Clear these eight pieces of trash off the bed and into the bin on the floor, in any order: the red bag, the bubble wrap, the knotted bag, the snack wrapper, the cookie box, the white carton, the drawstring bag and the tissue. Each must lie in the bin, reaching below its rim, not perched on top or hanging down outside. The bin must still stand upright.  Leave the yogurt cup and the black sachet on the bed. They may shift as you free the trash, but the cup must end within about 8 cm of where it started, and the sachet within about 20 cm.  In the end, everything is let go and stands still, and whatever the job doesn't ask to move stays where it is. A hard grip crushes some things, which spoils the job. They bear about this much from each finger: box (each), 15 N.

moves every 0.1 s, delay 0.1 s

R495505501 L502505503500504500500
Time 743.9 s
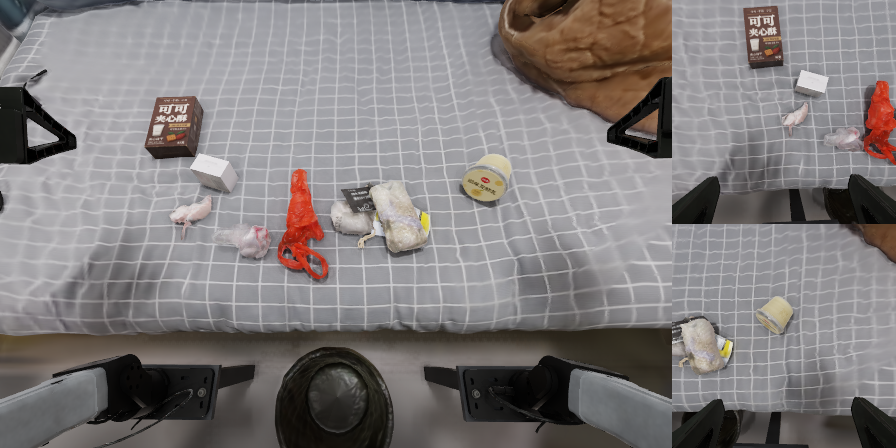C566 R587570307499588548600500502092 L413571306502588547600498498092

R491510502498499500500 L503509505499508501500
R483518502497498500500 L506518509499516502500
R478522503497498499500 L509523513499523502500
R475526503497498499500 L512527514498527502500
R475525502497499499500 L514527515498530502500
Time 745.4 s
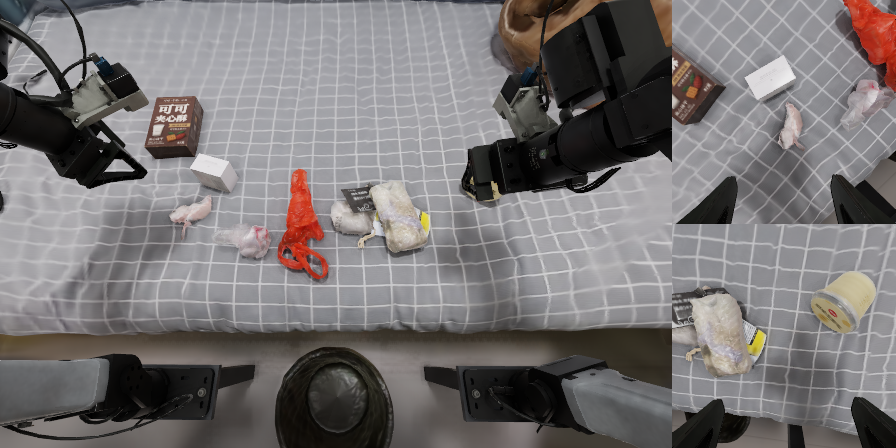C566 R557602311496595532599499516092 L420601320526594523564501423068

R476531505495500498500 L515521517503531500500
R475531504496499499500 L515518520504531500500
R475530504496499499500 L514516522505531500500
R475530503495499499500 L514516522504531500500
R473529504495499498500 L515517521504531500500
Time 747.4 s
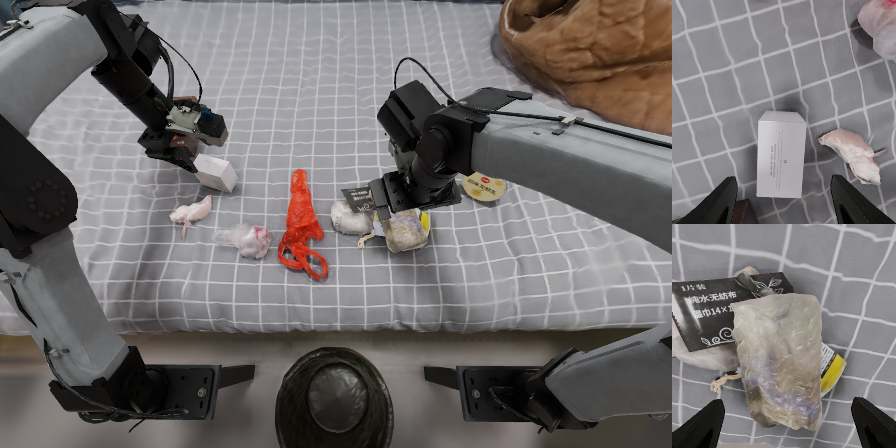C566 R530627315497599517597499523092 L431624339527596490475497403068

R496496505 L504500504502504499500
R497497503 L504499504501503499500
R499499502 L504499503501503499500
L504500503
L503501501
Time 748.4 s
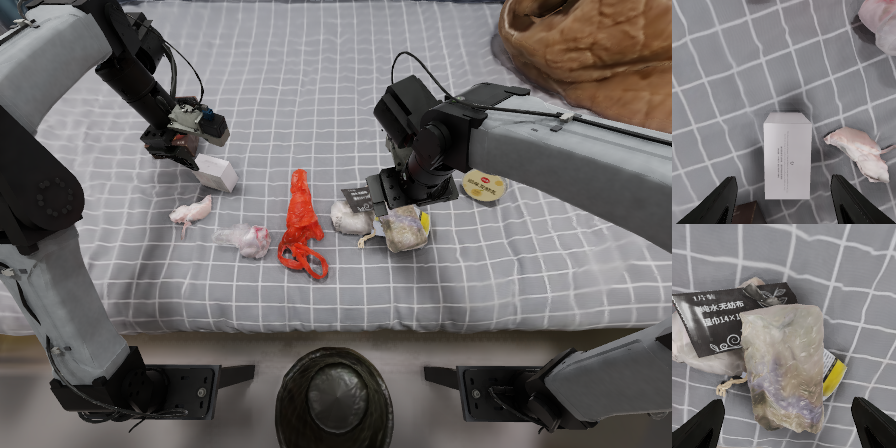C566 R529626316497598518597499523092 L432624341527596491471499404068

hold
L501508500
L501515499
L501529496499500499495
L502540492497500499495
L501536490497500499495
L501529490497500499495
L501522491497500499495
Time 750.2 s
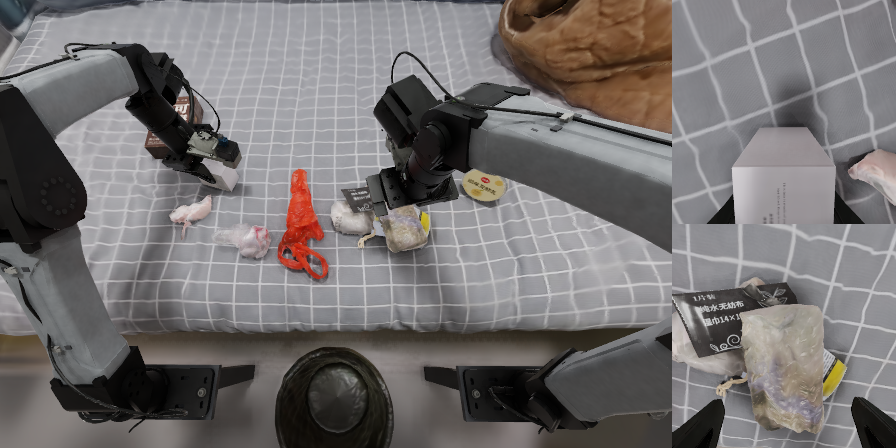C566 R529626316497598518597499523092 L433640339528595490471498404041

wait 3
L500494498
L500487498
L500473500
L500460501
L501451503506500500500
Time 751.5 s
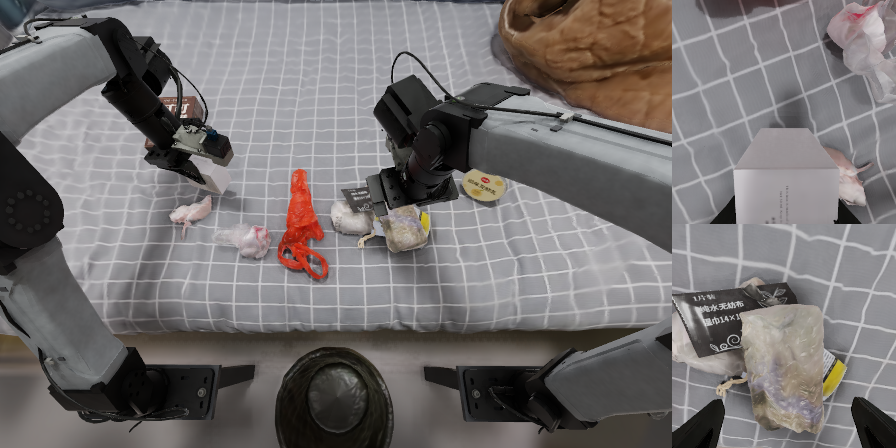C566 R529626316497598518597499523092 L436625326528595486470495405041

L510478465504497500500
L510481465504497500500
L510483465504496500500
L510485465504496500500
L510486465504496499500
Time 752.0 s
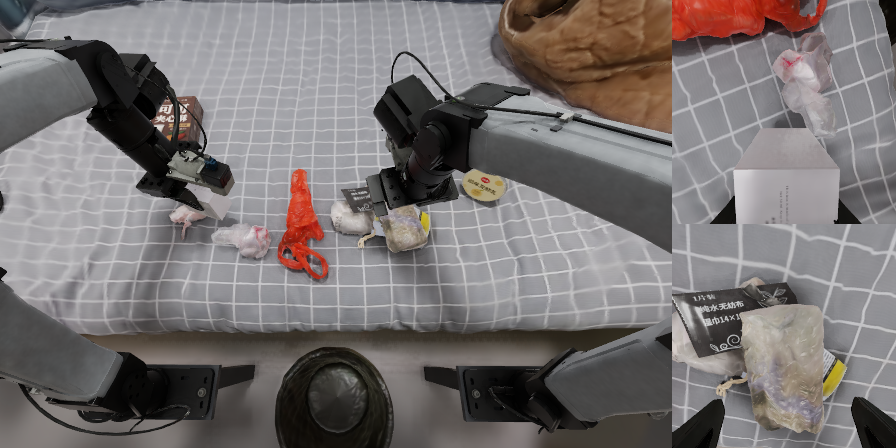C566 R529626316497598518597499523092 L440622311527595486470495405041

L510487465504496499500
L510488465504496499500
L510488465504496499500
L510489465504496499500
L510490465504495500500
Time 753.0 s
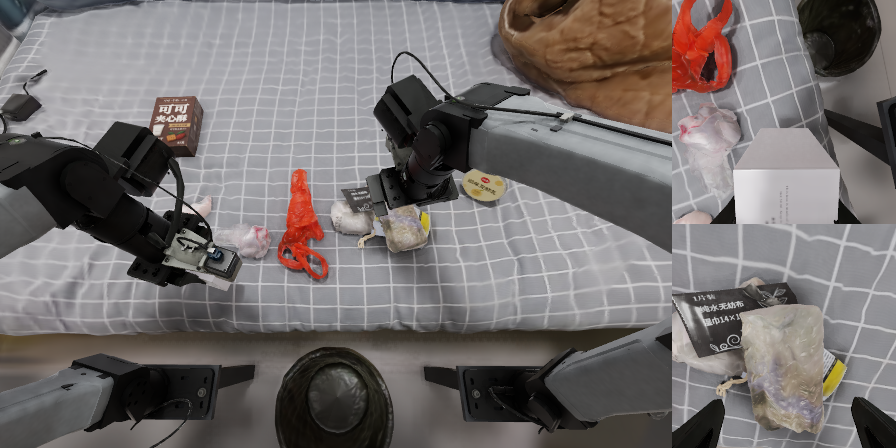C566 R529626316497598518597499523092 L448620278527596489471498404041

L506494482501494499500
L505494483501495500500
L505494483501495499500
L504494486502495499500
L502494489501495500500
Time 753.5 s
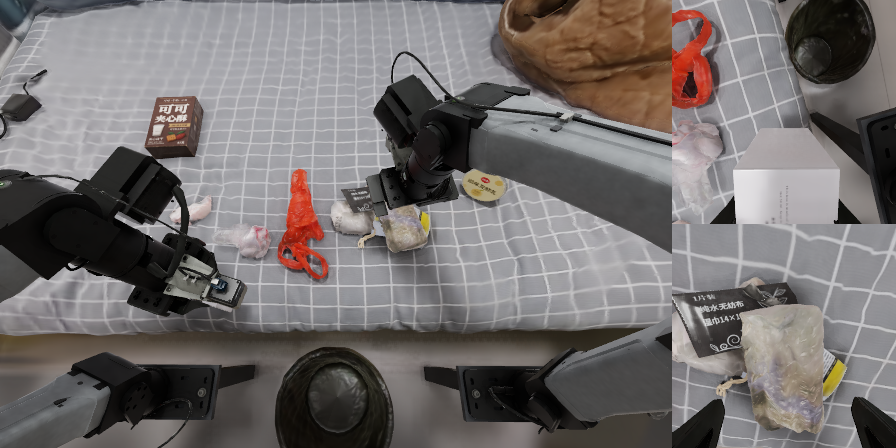C566 R529626316497598518597499523092 L451620271528596491473499404041

L502494490501496500500
L501495492501496500500
L501495491501497500500
L501495492501497500500
L500495492501497500500
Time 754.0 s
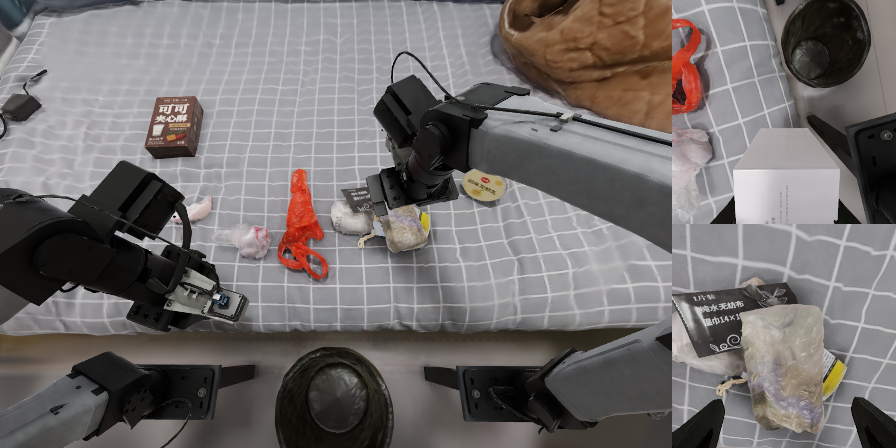C566 R529626316497598518597499523092 L452620267528596491474498404041

L499496495501497500500
L499496498502497500500
L499496500502497500500
L499495500502497500500
L498495500
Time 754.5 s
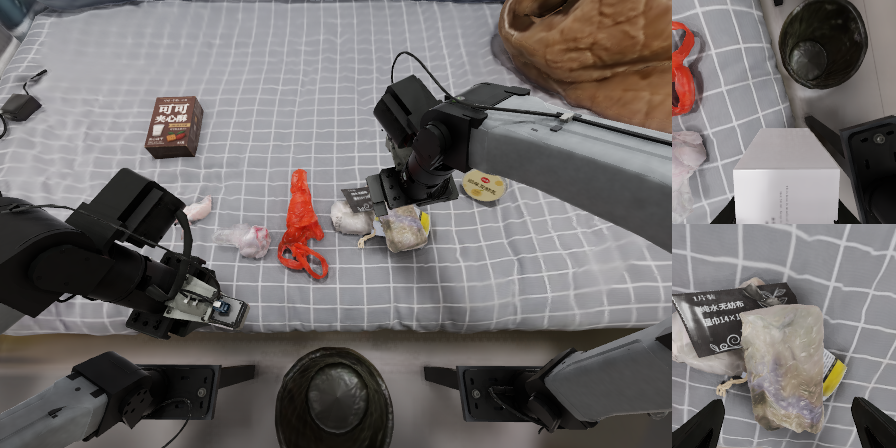C566 R529626316497598518597499523092 L452620266528595491475498403041

L499495500
L499496501
L499497502
L499498502
L499498502
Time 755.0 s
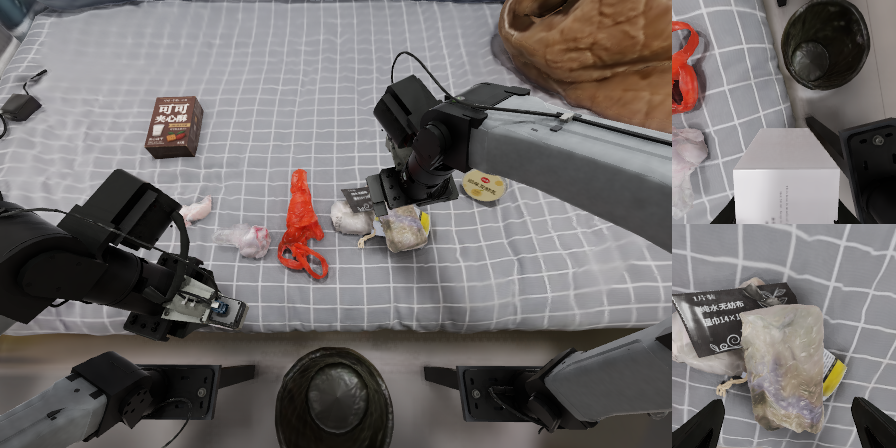C566 R529626316497598518597499523092 L452619265528596492477499403041

L500498502
L500498502
L501498502
L501498502
L501498502
L501498502
L501498502
L501498502
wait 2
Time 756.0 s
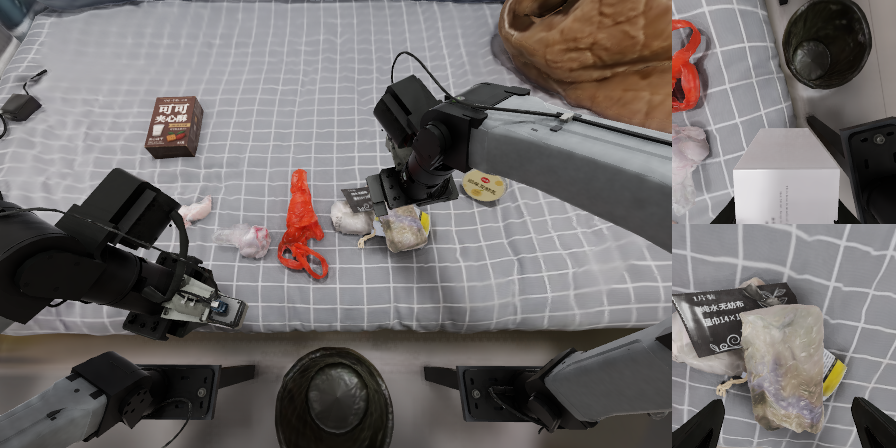C566 R529626316497598518597499523092 L452618266528596493477500403041

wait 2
L505501494498501501500
L510502488496501502500
L518503478493501503500
L522505472491500505500
L525506468489498506500
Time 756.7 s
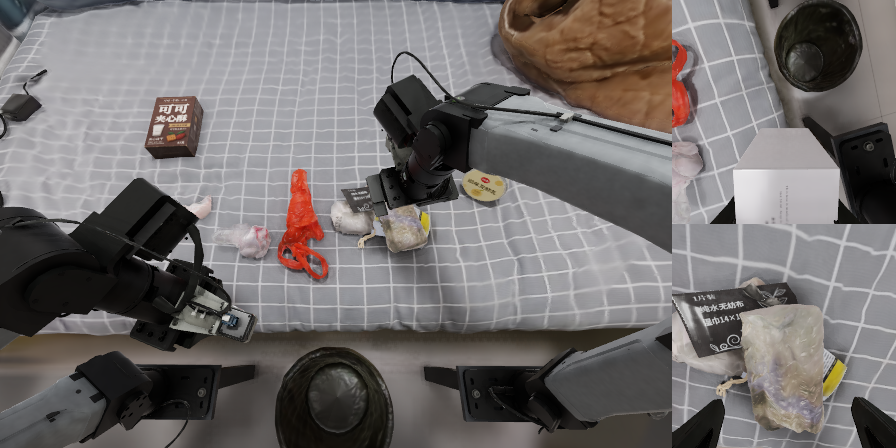C566 R529626316497598518597499523092 L457619259525596487470495405041

L525506467488496507500
L527506468489495507500
L529506469489495506500
L529508467488495505500
L528510466487495505500
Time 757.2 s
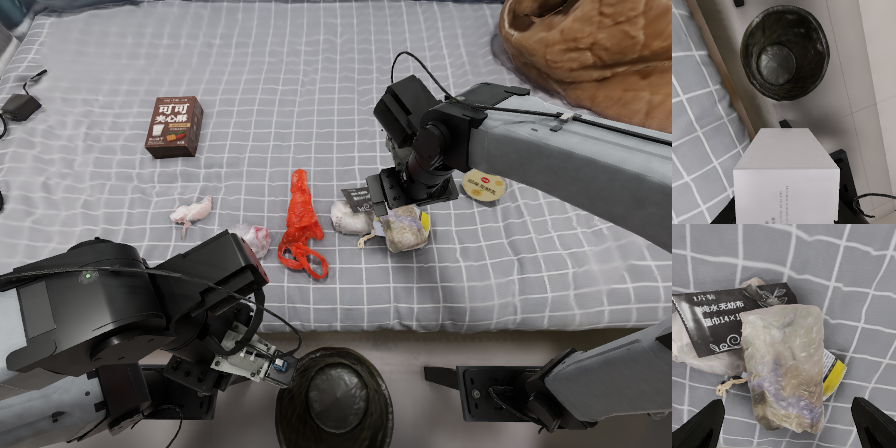C566 R529626316497598518597499523092 L469622245515595473469479407041

L527513465487496506500
L526515465487497506500
L524519465488497506500
L523521466488497505500
L519525467491497504500
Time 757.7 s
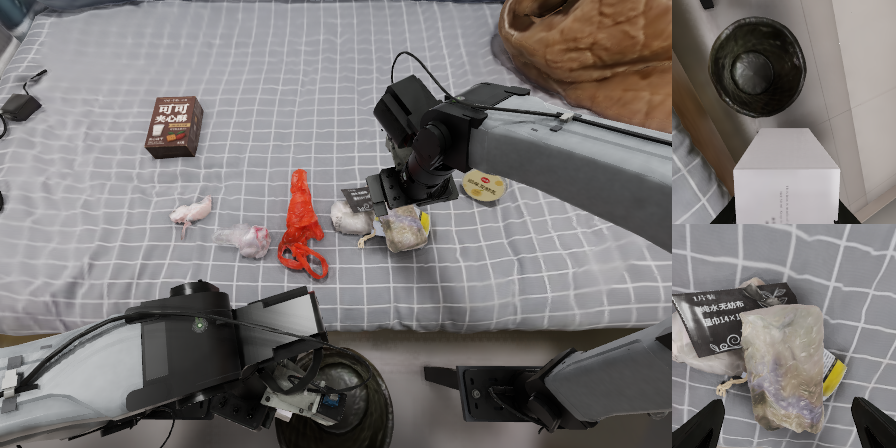C566 R529626316497598518597499523092 L480629234510592463470467410041

L515528468493497504500
L509534469495497505500
L501540470495497507500
L496544473496497508500
L494545475497497508500
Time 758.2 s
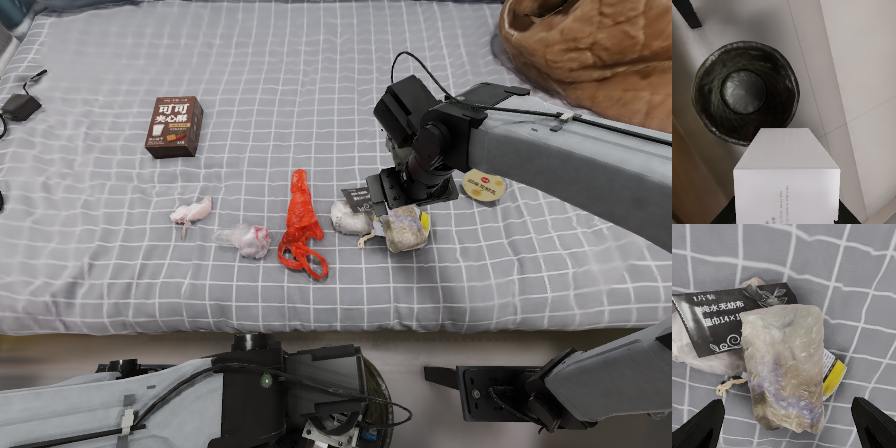C566 R529626316497598518597499523092 L490640223514591460469466411041

L492547478497497508500
L490548480498498508500
L488549482498498508500
L488548482498499508500
L487548483499498508500
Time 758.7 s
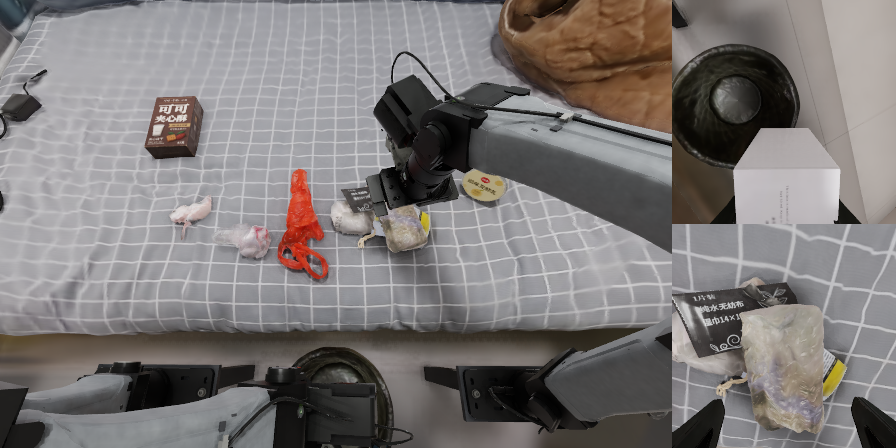C566 R529626316497598518597499523092 L494657215513590459470464412041

L487548483499499507500
L486548484500499507500
L485548486500499508500
L485548488500498507500
L489547489501498506500
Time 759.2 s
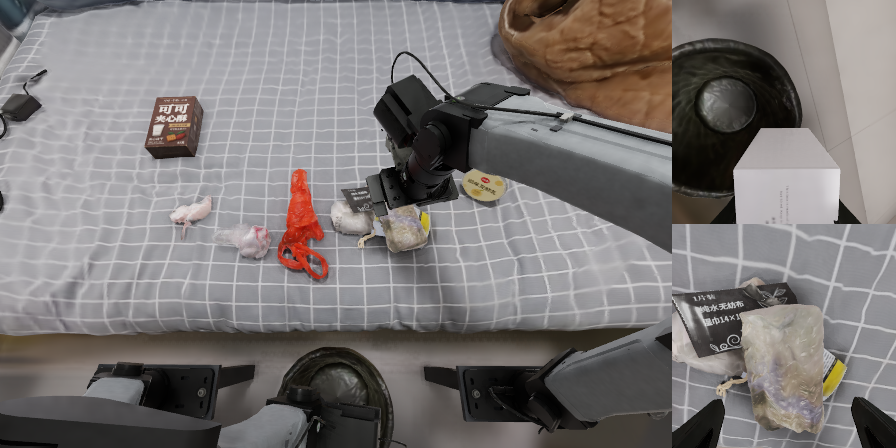C566 R529626316497598518597499523092 L495674208512590457471462412041

L491546490501499505500
L494546491501499504500
L496546493501499503500
L494547494501499503500
L492547496501499503500
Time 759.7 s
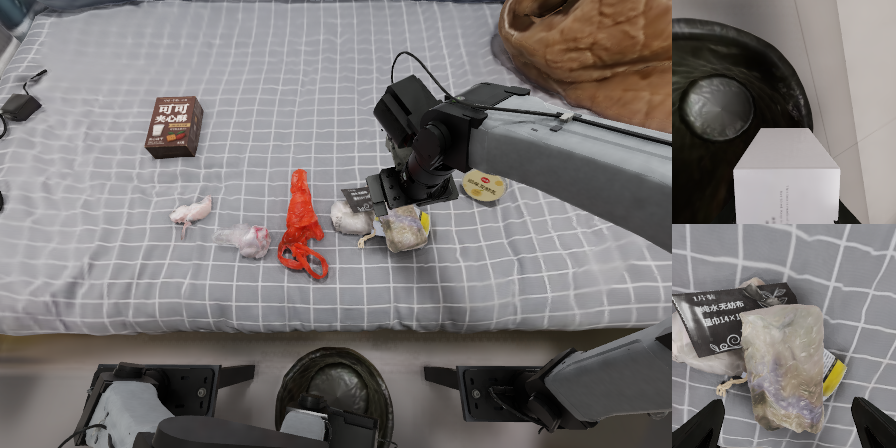C566 R529626316497598518597499523092 L497694204511590457472461412041

L490547497502500504500
L489547499502500504500
L490547500502500503500
L489547501
L488547502501500503500
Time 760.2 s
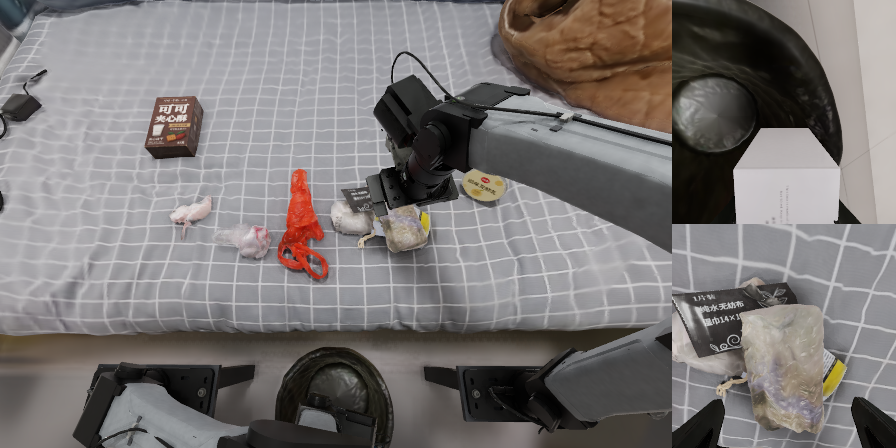C566 R529626316497598518597499523092 L497713203510590457473461412041

L487547502
L487547502
L486547502
L486547502
L486547502
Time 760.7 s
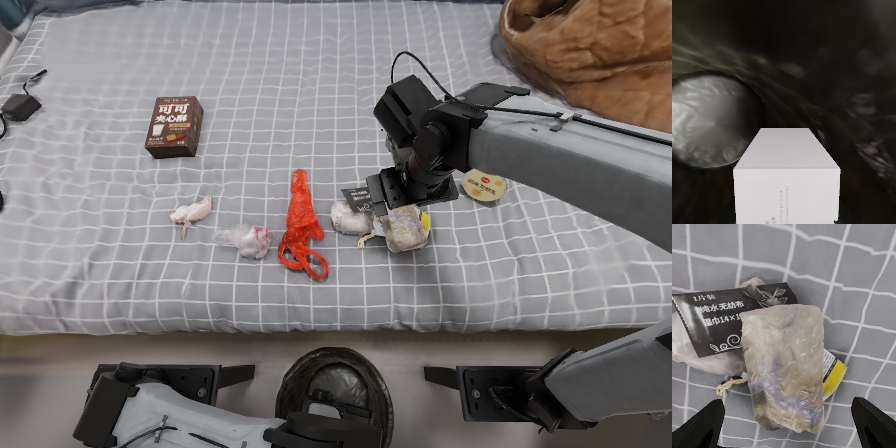C566 R529626316497598518597499523092 L497729203510590458473461412041

L486546502
L486546502
L486546502
L485547502
L483545503501500503500
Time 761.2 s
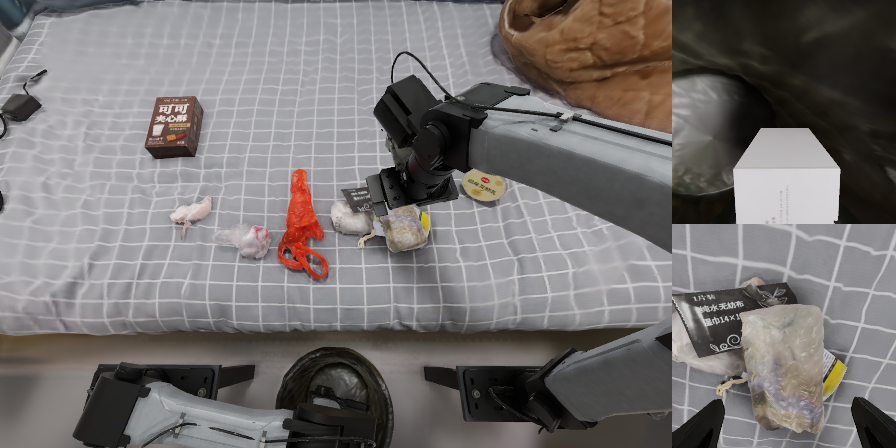C566 R529626316497598518597499523092 L498748203511590457473461412041

L482532503501500503500
L481528503501500504500
L484526503501500503500
L485527502501500503500
L481522503502500504500
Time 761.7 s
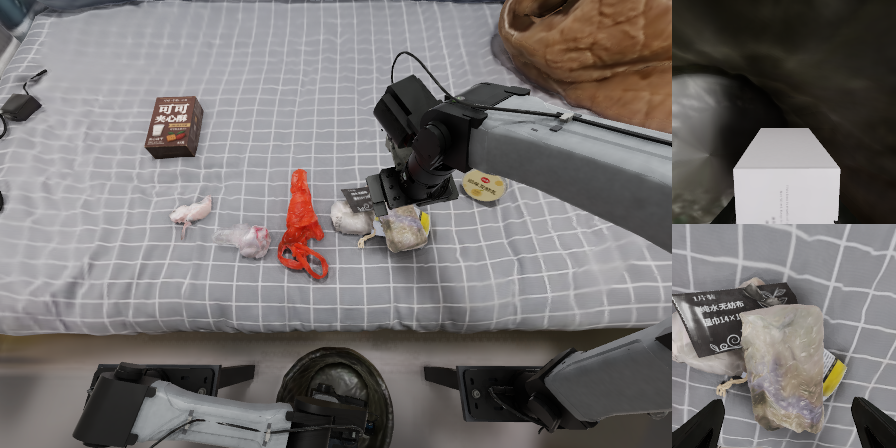C566 R529626316497598518597499523092 L499758203512590457473461412041

L480519503502501504500
L482517503501501504500
L483517503501501503500
L482514503501501503500
L480514504501501503500
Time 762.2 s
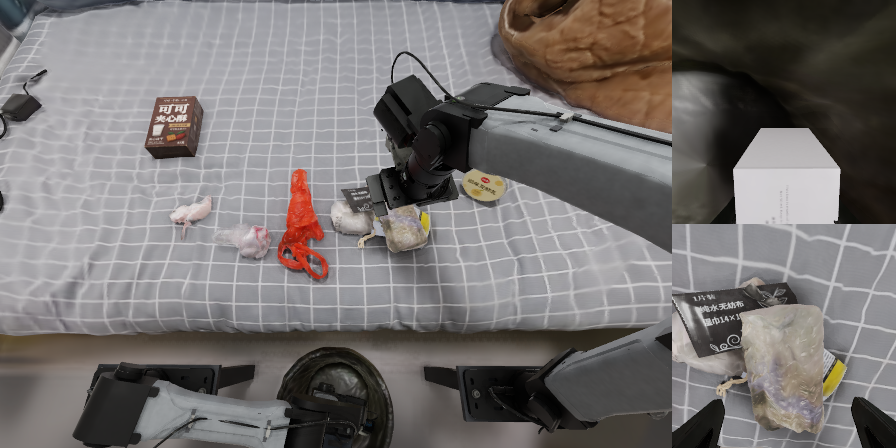C566 R529626316497598518597499523092 L498763202511590457473461412041

L481515504501501504500
L481516504501501504500
L481514503501501503500
L482511503
L482508504501501503500
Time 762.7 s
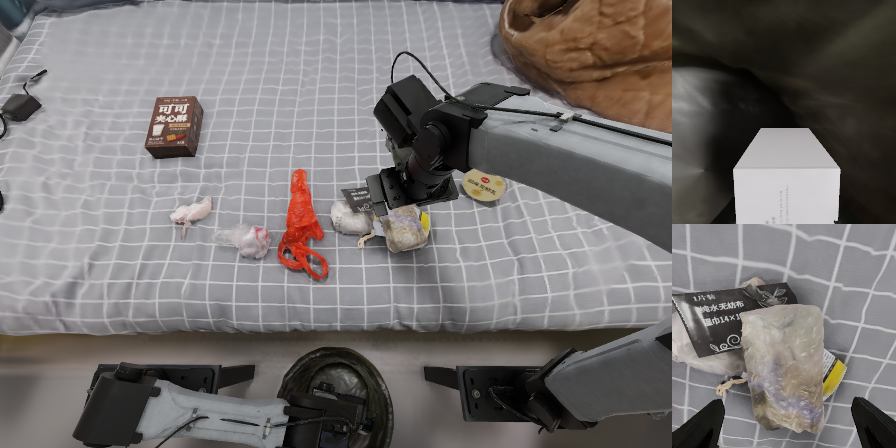C566 R529626316497598518597499523092 L498766203511590457473461412041

L482507503501501503500
L483507503501501503500
L483507503501501503500
L484506503
L488504502
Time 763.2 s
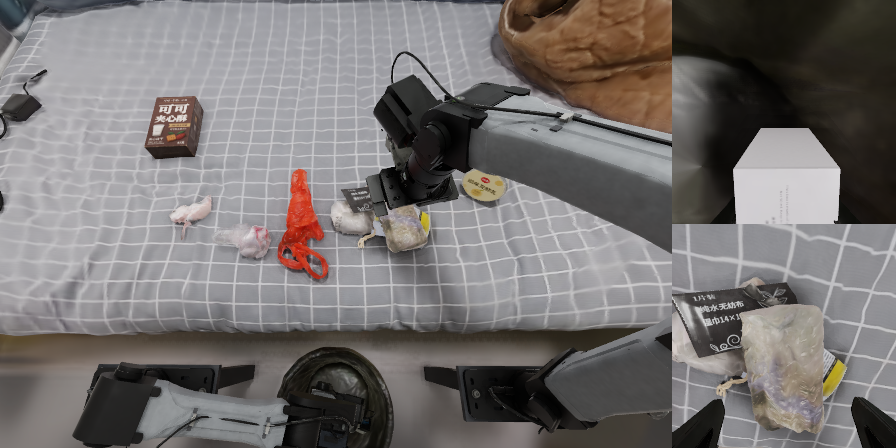C566 R529626316497598518597499523092 L495768203509590458474461412041

L493501501
L495500501
L496500501
hold
hold
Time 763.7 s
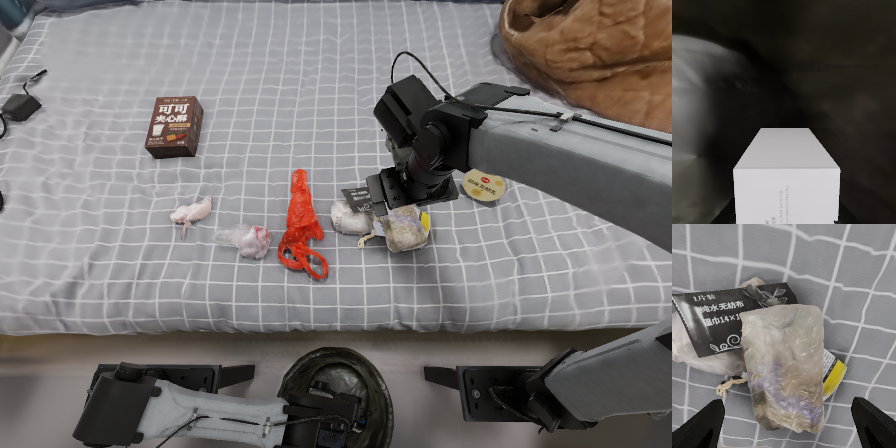C566 R529626316497598518597499523092 L493768203508590458474461412041

hold
hold
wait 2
R500506495499497500500 L502498500500499499522
R501512490498494500500 L502498499500499500522
R502526488498494500500 L503496499500499500511
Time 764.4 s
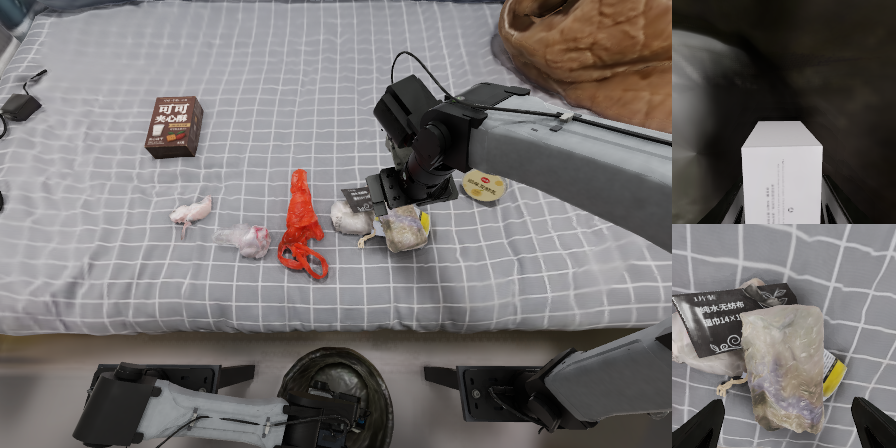C566 R529626316497598519597499524092 L492768204508591458474461412062

R503537486498495500500 L505494499
R503535488498496499500 L506487499
R503529489497497499500 L510479498
R502524490497497499500 L519464496499499496500
R502521491497497498500 L525454495499499495500
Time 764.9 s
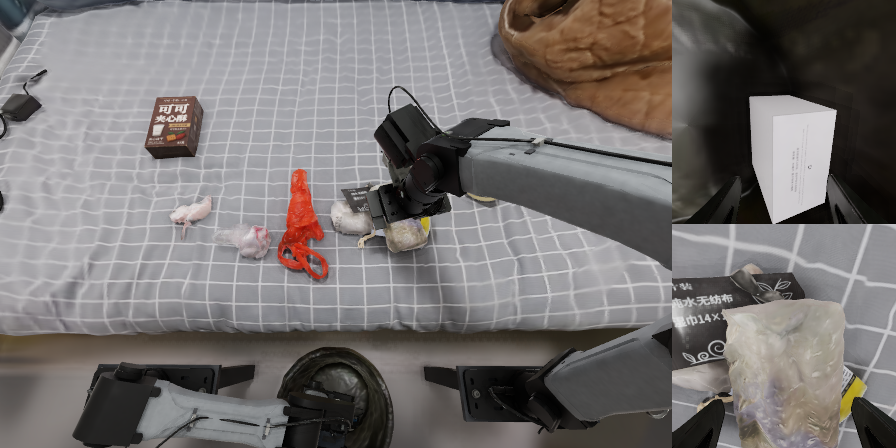C566 R529637315495598520596500526092 L486763205503591459475461411062

R502516491497498498495 L529448495499499494500
R501513492497498499495 L529448496499499495500
R501510491497498499490 L524449498499499496500
R501509491497498499490 L519451501499499496500
R502509491497498499490 L518451502499499496500
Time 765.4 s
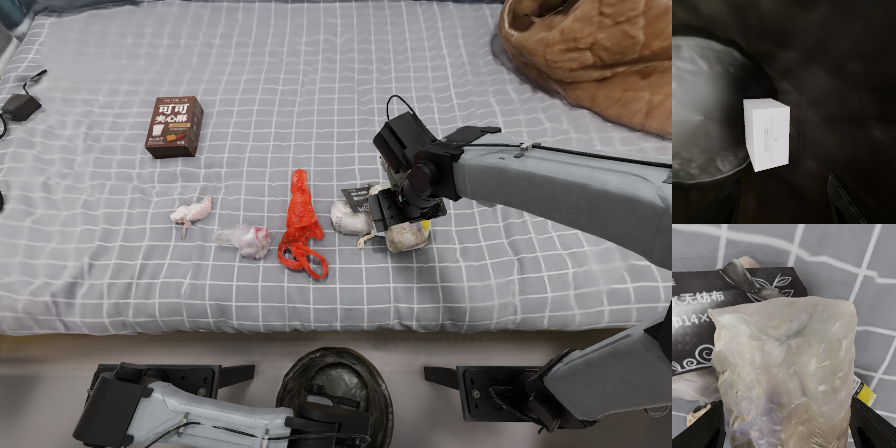C566 R529639315495598519596499526079 L490745204505591459474461411062

R502509491497498499490 L519451502499500496500
R502501492498498499490 L522450503499499495500
R501491493498498499490 L522449504499499495500
R501477492498498499495 L519450506499499496500
R500462494500498500495 L517450506499499496500
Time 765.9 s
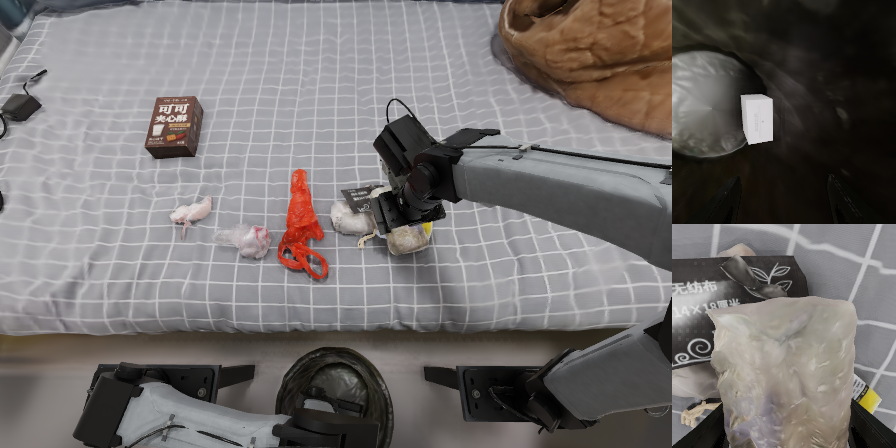C566 R531639312498599515596498527077 L491728205505591459473462412062

R498455491503493502495 L517450506499499496500
R496450491507488505505 L517450506499499496500
R497456484508482506500 L517450506498499496500
R501467476506477505500 L516450507498499496500
R505480467503474503500 L514450507498499496500
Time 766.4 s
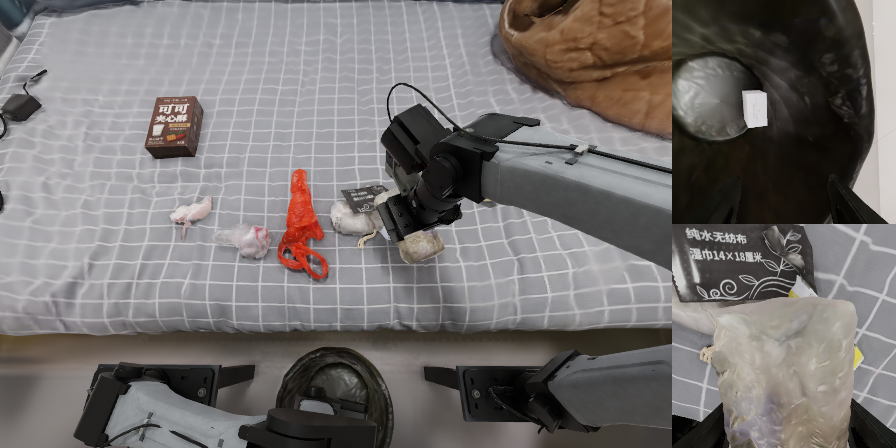C566 R532627304495599515591499541077 L492711207505591460473462411062

R507487463502472502500 L513450507498499496500
R507487464502471502500 L512450507499499496500
R507486464502471502500 L512450507499498495500
R506486464502471503500 L511450509499498494500
R506488463502471503500 L509451511500498495500
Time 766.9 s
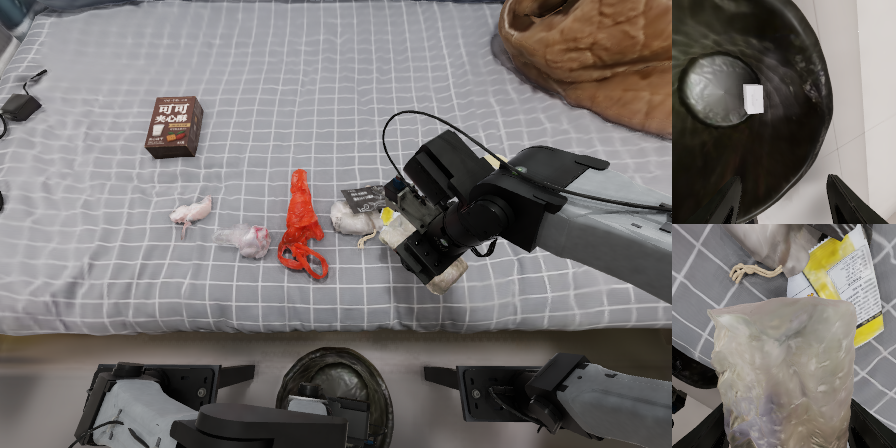C566 R537624287490599510569500572077 L490691210505592460474462411062

R506488463502471503500 L507452512501498496500
R506489463502471503500 L507452512502498495500
R506489464502471503500 L507453514502498494500
R507490464502471503500 L505454515502498495500
R505491470502475503500 L504454515502498495500
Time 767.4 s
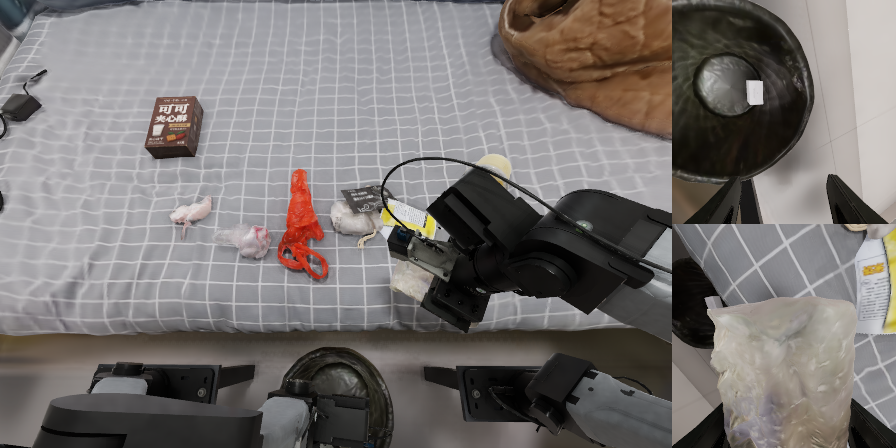C566 R541622271486599505539501592077 L489673214505592462475465410062

R503492475502479503500 L503454515502498495500
R501494485501487502500 L503454515502498494500
R500496492501493502500 L503455515503498495500
R500497497501497502500 L502456515503498495500
R500496497 L503456516503498494500
